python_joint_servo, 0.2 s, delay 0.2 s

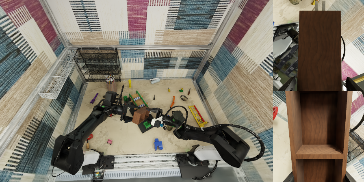R joints 38 77 20 60 -33 -46, 232 -13 220, 33 94 4, 63 -25 73, 64. L joints -20 76 54 -24 74 -86, 220 54 256, -15 -97 -21, 63 -25 73, 75. Camera -111 61 889, 62 -2 -78, -3 -100 0
right.servo_j([0.661, 1.342, 0.351, 1.053, -0.578, -0.804])
right.gripper.move(0.064)
left.servo_j([-0.358, 1.325, 0.937, -0.416, 1.283, -1.499])
left.gripper.move(0.075)

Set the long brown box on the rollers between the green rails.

right.gripper.move(0.024)
left.servo_j([-0.353, 1.328, 0.939, -0.439, 1.287, -1.489])
